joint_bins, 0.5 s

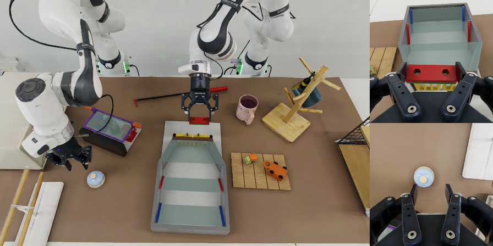R joints 7 24 -7 -91 4 125 -5, 713 -365 134, 14 1 -99, 10 -100 0, 51. L joints -48 1 3 -130 97 148 -118, 540 58 166, 85 -2 -53, -6 -100 -5, 76. Camera 1060 -9 886, -58 1 -82, 1 100 1

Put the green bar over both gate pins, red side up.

128 128 128 128 128 128 128 147 127 131 128 131 131 126 123 104
